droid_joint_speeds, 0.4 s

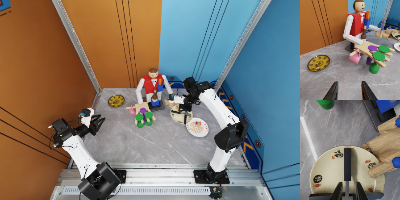R joints 20 105 111 -80 -13 -54, 353 -137 225, 14 29 -95, 96 -26 7, 21. L joints 48 59 55 -58 74 62, 248 338 286, 80 -54 -25, -56 -83 -1, 36. Camera -123 55 885, 64 1 -77, 0 -100 -1

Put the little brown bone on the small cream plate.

[0.00, 0.02, 0.06, -0.05, 0.00, -0.01, 0.78, 0.00, 0.00, 0.00, 0.00, 0.00, 0.00, 0.62]
